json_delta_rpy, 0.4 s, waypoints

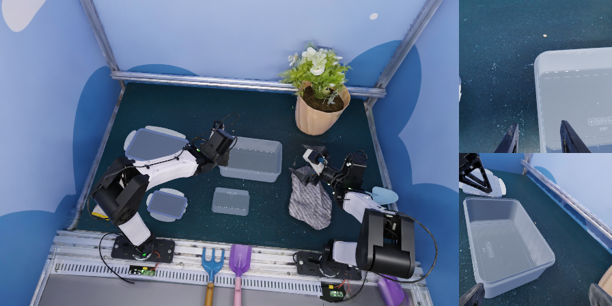R 315 -197 156, 60 76 -25, 79 -51 32, 89. L 348 88 115, 67 -10 -73, -12 -99 2, 35. Camera -192 21 987, 52 2 -85, 8 -100 2

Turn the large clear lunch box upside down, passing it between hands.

{"right": {"position": {"x": -4.0, "y": -3.0, "z": 2.8}, "rotation": {"roll": -1.2, "pitch": -5.0, "yaw": 4.4}, "grip": 1.00}, "left": {"position": {"x": 8.4, "y": -2.5, "z": 7.0}, "rotation": {"roll": -0.6, "pitch": -4.0, "yaw": 3.0}, "grip": 0.40}}
